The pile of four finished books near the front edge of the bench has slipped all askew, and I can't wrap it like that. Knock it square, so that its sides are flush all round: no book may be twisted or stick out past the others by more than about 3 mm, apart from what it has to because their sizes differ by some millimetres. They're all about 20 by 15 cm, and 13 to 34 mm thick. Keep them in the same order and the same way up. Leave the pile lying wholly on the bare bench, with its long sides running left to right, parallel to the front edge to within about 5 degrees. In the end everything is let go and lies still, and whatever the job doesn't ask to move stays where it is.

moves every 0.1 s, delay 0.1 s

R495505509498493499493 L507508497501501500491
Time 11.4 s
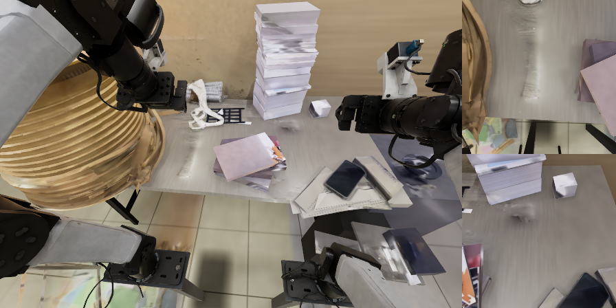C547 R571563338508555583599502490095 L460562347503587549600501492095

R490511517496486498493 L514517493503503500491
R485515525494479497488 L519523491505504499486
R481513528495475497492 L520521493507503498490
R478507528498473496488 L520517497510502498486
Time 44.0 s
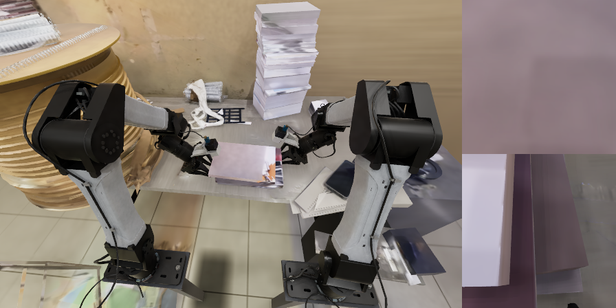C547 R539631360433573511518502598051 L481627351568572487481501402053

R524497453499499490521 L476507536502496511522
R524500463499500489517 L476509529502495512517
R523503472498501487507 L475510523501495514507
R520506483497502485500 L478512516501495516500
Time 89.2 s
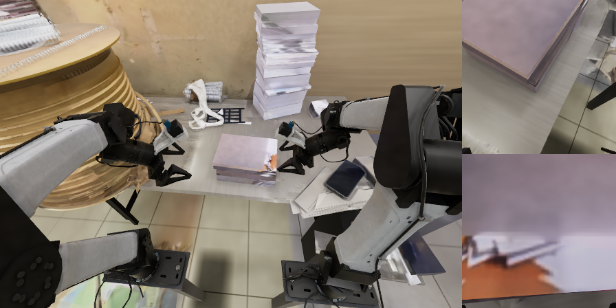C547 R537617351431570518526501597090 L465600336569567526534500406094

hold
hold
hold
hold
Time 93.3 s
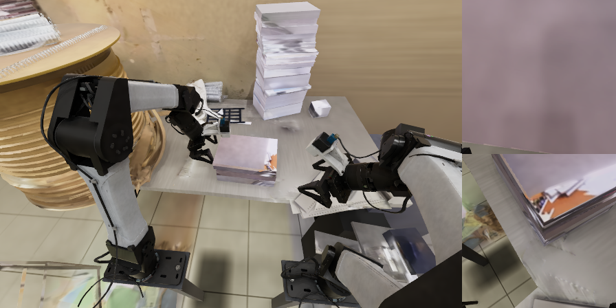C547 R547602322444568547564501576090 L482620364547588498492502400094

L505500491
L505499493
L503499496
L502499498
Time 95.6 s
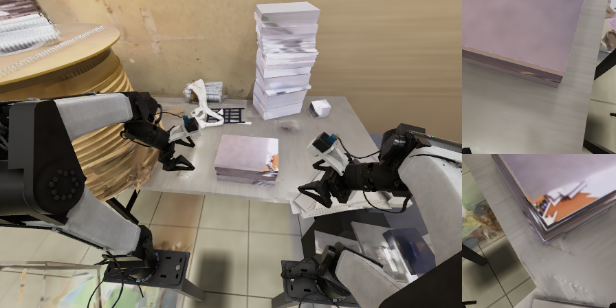C547 R547601322444568547564500577090 L467606345565575511514503401094

L494492489499489494500
L494494492499491495500
L494496493500491496500
L493496493500491497500
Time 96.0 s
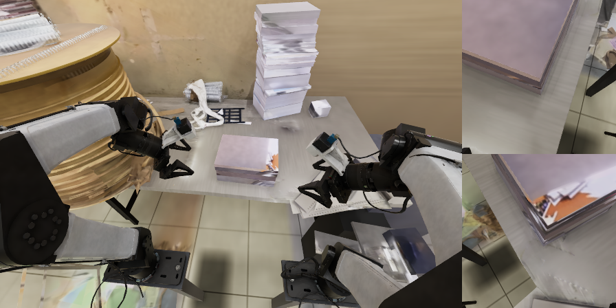C547 R547601322444568547564500577090 L467603339569571516523501403094

L493496495501492498500
L493496498501493498500
L493498498500493498500
L493499498500493499500
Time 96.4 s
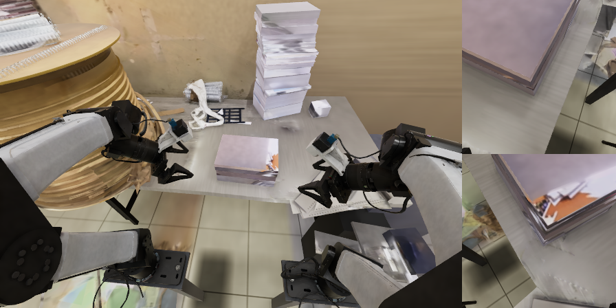C547 R547601322444568547564500577090 L467601336570568521528500404094

L493498498501493499500
L493499500501495499500
L493500503501496500500
L494502505500497500500
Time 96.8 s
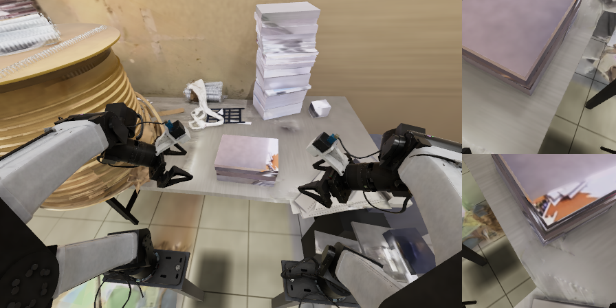C547 R547601322444568547564500577090 L467600334570567524532501405094

L494503505
L494503505
L494502506
L494502506
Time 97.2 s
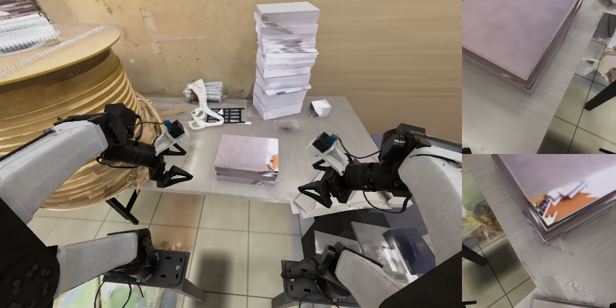C547 R547601322444568547564500577090 L466600334570567525533500406094

L496502505
L497501503
L499500502
hold
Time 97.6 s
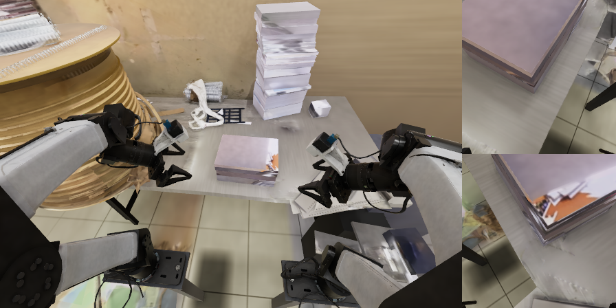C547 R547601322444568547564500577090 L465601335570567525535500406094

hold
hold
hold
hold
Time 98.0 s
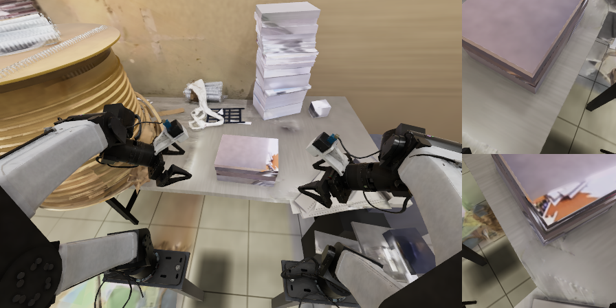C547 R547601322444568547564500577090 L465600335570567526534500406094

hold
hold
hold
hold
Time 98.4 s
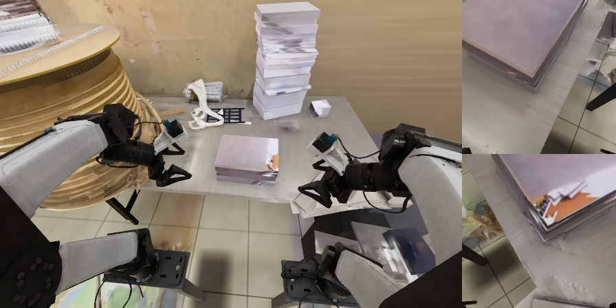C547 R547601322444568547564500577090 L465600335570567526534500406094

hold
hold
hold
hold
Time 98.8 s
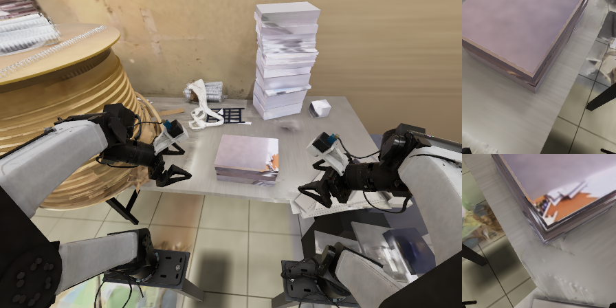C547 R547601322444568547564500577090 L465601335570567526534500406094

hold
hold
hold
hold
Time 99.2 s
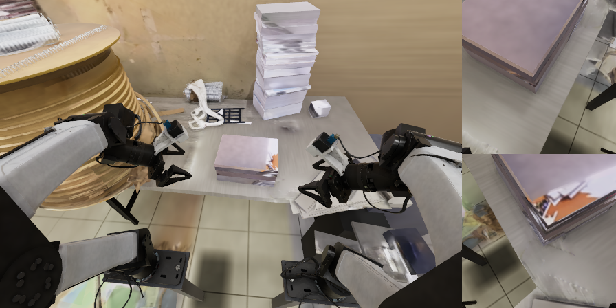C547 R547601322444568547564500577090 L465601335570567526534500406094

done
